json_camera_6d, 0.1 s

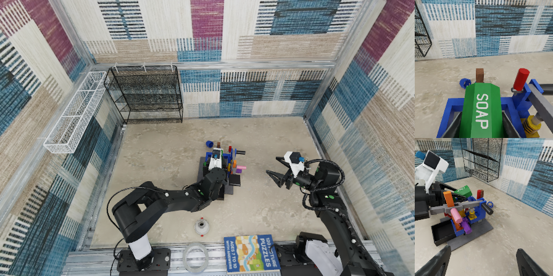R 263 110 786, -74 -36 56, 65 -60 46, 73. L 46 91 880, 17 -62 77, 99 12 -12, 38. Camera 915, -2 -62 -79
{"right": {"position": [0.263, 0.110, 0.786], "rotation": [-0.171, -0.711, -0.682, 0.650, -0.602, 0.464], "gripper": 0.073}, "left": {"position": [0.046, 0.091, 0.880], "rotation": [0.015, -0.779, -0.627, 0.985, 0.118, -0.123], "gripper": 0.038}}

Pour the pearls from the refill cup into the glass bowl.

{"right": {"position": [0.263, 0.110, 0.786], "rotation": [-0.171, -0.711, -0.682, 0.650, -0.601, 0.465], "gripper": 0.073}, "left": {"position": [0.044, 0.097, 0.884], "rotation": [0.023, -0.778, -0.627, 0.985, 0.124, -0.118], "gripper": 0.000}}
